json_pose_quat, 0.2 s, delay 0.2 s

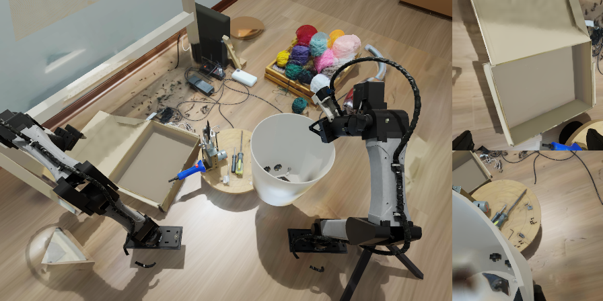R 276 -236 472, 49 44 -75, 55 -82 -12, 8. L 246 564 369, 40 -2 -92, 78 -51 35, 93. Camera -169 21 1076, 51 2 -86, 2 -100 -1
{"right": {"position": [0.276, -0.236, 0.472], "rotation": [0.153, -0.901, -0.253, -0.317], "gripper": 0.008}, "left": {"position": [0.246, 0.564, 0.369], "rotation": [0.110, 0.852, 0.481, 0.174], "gripper": 0.093}}

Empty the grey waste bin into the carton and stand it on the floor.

{"right": {"position": [0.233, -0.115, 0.493], "rotation": [0.244, -0.827, -0.414, -0.290], "gripper": 0.000}, "left": {"position": [0.171, 0.653, 0.340], "rotation": [0.207, 0.675, 0.689, 0.165]}}
